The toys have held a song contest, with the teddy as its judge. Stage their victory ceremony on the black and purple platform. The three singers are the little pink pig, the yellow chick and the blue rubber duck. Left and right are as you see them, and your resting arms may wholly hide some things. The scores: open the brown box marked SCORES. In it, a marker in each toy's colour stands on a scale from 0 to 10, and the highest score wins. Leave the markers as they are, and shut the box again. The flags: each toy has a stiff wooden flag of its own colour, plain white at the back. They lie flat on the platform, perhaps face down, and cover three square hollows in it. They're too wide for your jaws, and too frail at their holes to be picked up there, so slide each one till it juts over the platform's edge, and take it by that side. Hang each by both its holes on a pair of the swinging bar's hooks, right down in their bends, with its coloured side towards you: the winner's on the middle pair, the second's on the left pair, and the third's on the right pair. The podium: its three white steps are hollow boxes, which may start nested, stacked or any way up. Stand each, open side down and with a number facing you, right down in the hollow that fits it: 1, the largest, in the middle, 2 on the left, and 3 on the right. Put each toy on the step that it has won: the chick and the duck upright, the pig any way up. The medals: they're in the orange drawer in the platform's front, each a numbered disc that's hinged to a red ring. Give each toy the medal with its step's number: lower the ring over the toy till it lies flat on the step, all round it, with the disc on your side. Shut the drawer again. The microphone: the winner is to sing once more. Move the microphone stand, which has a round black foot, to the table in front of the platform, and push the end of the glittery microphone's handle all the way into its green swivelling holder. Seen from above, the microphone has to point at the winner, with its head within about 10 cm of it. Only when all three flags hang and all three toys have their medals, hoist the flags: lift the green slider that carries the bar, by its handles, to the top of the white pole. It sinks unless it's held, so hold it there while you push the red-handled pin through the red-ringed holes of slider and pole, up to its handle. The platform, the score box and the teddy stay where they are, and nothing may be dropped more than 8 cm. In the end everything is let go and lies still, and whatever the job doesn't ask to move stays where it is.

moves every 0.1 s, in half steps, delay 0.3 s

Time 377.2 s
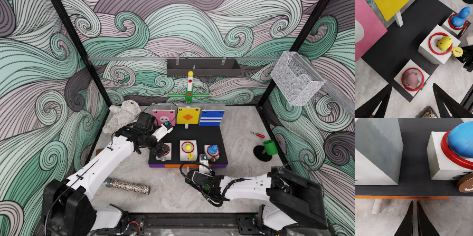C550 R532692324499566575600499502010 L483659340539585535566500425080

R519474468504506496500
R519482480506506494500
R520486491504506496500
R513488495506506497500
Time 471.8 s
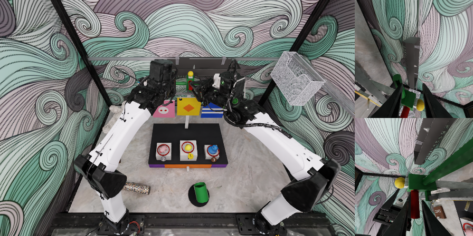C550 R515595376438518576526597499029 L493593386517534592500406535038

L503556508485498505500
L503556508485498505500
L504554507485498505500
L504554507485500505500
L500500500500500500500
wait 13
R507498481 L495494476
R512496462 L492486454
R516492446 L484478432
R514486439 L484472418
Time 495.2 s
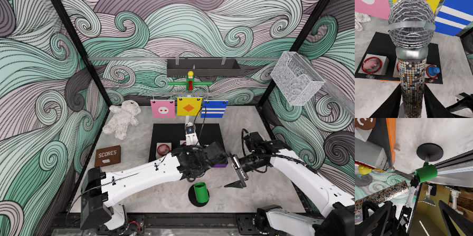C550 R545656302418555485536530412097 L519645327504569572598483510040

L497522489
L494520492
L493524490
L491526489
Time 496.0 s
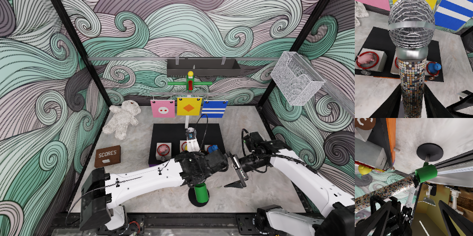C550 R545656302418555485536530412097 L520649324505568573598481511040

L489518497
L489518497
L490514499
L493510499
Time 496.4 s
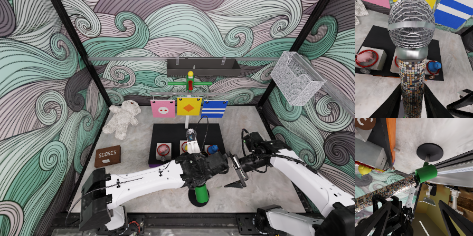C550 R545656302418555485536530412097 L520650324505568573598481511040

L493512499
L493510499
L493512499
L493510499
L493510499
L493510499
L493510499
L493510499
L493510499
L493510499
L496508499
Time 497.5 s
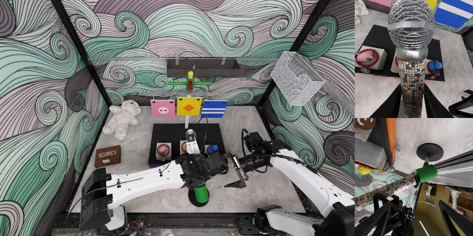C550 R545656302418555485536530412097 L520651323504569573597481512040

L496504499
hold
hold
hold
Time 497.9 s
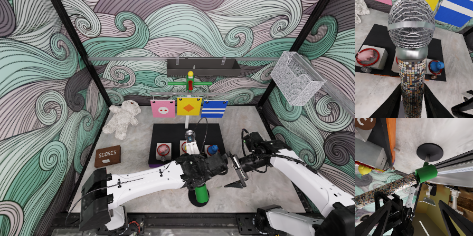C550 R545656302418555485536530412097 L519652323504569572598482512040

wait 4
L498506496
L503510491
L504512487
L505512486
L505514486
L504516487
L505516489
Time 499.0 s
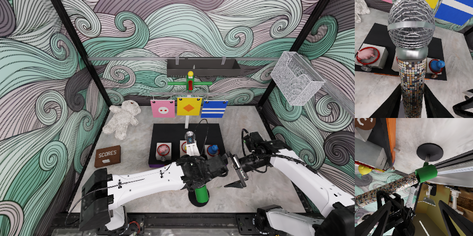C550 R545656302418555485536530412097 L519653322504569572598482512040

L508520486
L511524480
L512528476
L514532474
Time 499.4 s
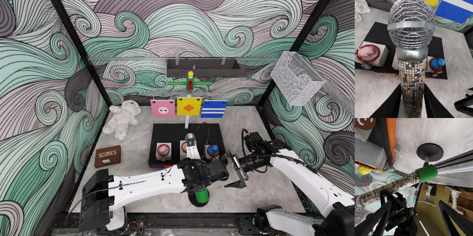C550 R545656302418555485536530412097 L519654320503568573598482513040

L514536474
L514538474
L515536476
L512534478
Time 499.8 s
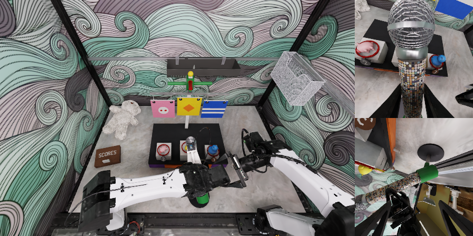C550 R545656302418555485536530412097 L520656317503568573598482512040

L511532483
L510528484
L508522491
L507520493
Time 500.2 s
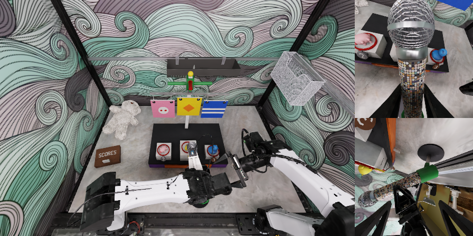C550 R545656302418555485536530412097 L521659313504569573598482512040

L507522493
L508524488
L508526488
L507522493
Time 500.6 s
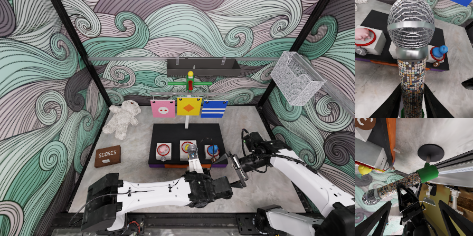C550 R545656302418555485536530412097 L522661311504569572598482512040

L504516498
L504514501
L504512501
L504512501
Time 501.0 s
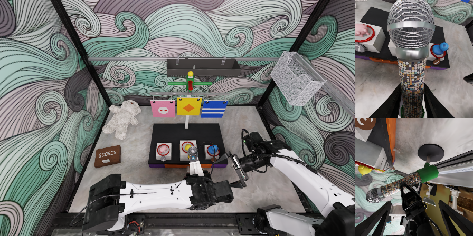C550 R545656302418555485536530412097 L522663309504569572597481512040

L504512501
L504512501
L504512501
L504512501
L503510503
L501506501
L501506501
L501506501
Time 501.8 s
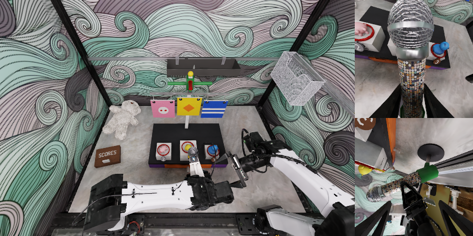C550 R545656302418555485536530412097 L523664309504569572597482513040

L501506501
L501506501
L501506501
L501506501
L501506501
L500506500
L500504500
L499504499
L499504499
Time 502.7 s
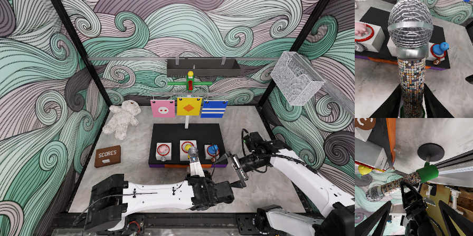C550 R545656302418555485536530412097 L523664309504568573597481513040

L499504499
L499504499497502500531
L500504497497502500531
L498504496497502500528
L494502494
L491500495494502503500
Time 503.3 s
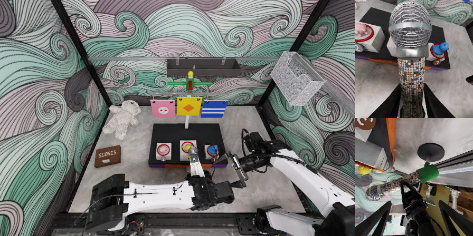C550 R545656302418555485536530412097 L523664310503568573597482513042

L490502493494502503500
L490502493496504504500
L490502493494504503500
L490502493494502503500
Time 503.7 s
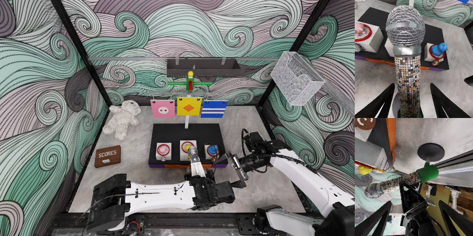C550 R545656302418555485536530412097 L524664310504567574597480513070

L490502493493504504500
L490502490493504504500
L490502493493504504500
L490502490493504504500
L490502490493504504500
L490502490493504504500
L488502492493504504500
L490502493493504504500
L490502490493504504500
L490502490493504504500
L490502490493504504500
L488488478493502504500
L486474462493504504500
L486460451494502503500
L489450445
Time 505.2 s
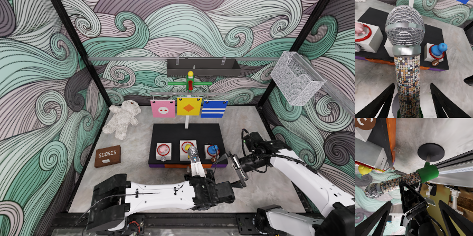C550 R545656302418555485536530412097 L524664310504567574597480513070

L483446451
L478448457
L474458470
L474466478
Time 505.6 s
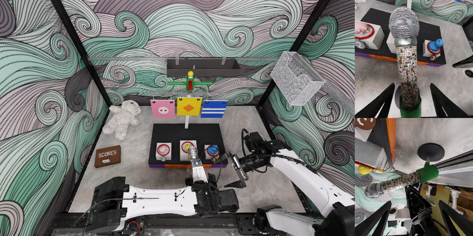C550 R545656302418555485536530412097 L525662305505568573598482511070

L476474488
L480476492
L484478493
L487478493
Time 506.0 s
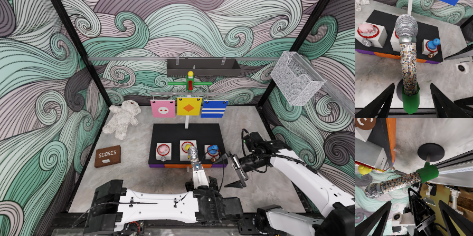C550 R545656302418555485536530412097 L524657300504568573598482511070

L487478493
L488478492
L490478493
L490478493
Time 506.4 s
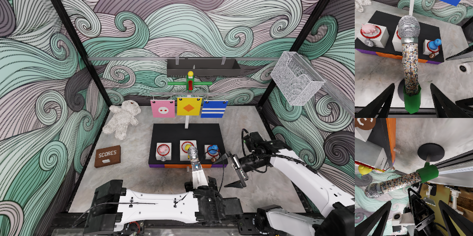C550 R545656302418555485536530412097 L524657299503568573598482512070

L490480493
L489480495
L487480493
L487480493
L487480493
L487480493
L487480493
L490480493
L494484494
L497494497
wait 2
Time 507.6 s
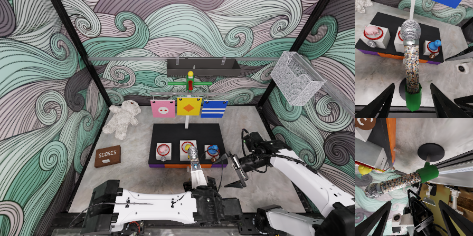C550 R545656302418555485536530412097 L522655299503568573598482512070

hold
hold
hold
hold
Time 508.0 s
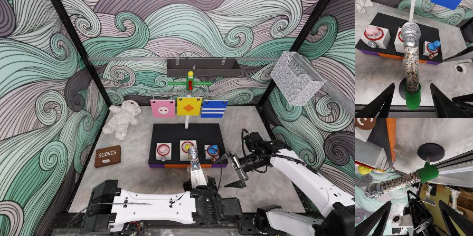C550 R545656302418555485536530412097 L522654299504568573598482512070

done
